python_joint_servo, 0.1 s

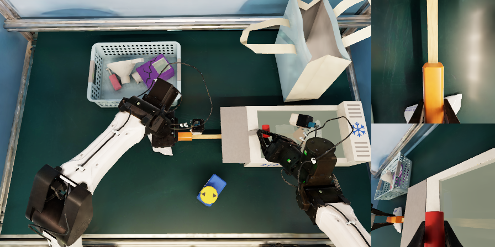R joints 4 74 25 15 -24 36, 342 -220 106, 74 45 -50, 0 -75 -66, 20. L joints -30 120 93 -52 17 58, 353 41 60, -1 -33 -95, -100 0 1, 22. Camera 150 -1 853, 29 1 -96, 0 -100 -1
right.servo_j([0.067, 1.287, 0.436, 0.269, -0.427, 0.620])
right.gripper.move(0.020)
left.servo_j([-0.518, 2.101, 1.623, -0.911, 0.299, 1.004])
left.gripper.move(0.022)

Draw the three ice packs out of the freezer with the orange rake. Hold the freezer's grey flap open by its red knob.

right.servo_j([0.042, 1.281, 0.429, 0.302, -0.425, 0.654])
right.gripper.move(0.000)
left.servo_j([-0.522, 2.109, 1.641, -0.937, 0.289, 1.003])
left.gripper.move(0.000)
